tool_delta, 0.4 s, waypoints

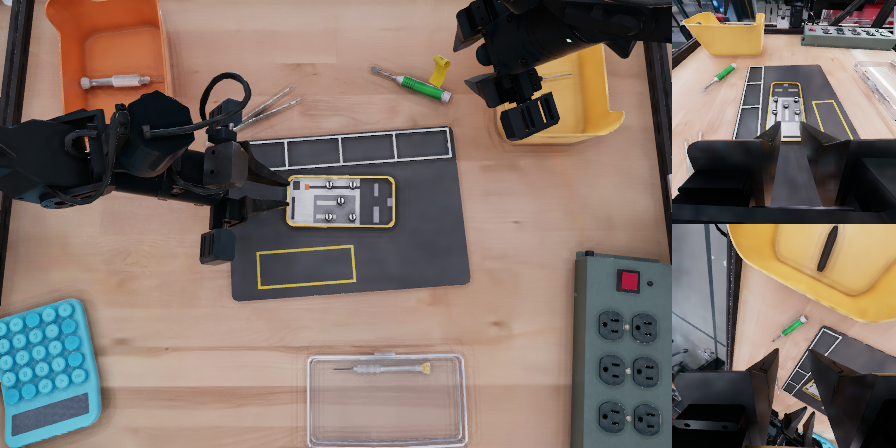R 143 575 294, -29 93 23, 37 33 -87, 33. L -73 639 162, 82 58 -2, -2 -1 -100, 21. Camera 699, -1 98 19, 100 1 0

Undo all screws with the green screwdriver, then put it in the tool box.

R495486548477528569501 L502500501500501500499
